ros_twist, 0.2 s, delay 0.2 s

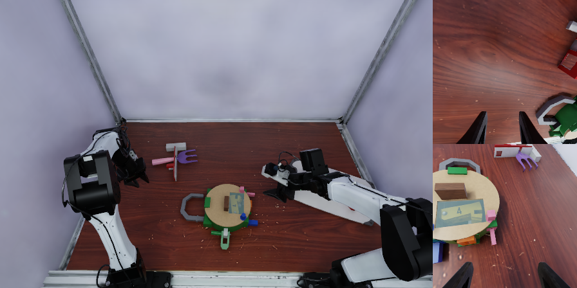R 303 -119 120, 33 71 -62, 94 -27 19, 67. L 335 351 77, -4 -26 -97, 36 -90 23, 37. Camera -155 47 862, 66 2 -75, 1 -100 -2

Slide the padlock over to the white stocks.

right_twist: {linear: {x: -0.054, y: 0.107, z: -0.014}, angular: {x: -0.08, y: 0.21, z: 0.20}}
right_gripper: {position: 0.067}
left_twist: {linear: {x: 0.000, y: 0.000, z: 0.000}, angular: {x: 0.00, y: 0.00, z: 0.00}}
left_gripper: {position: 0.038}
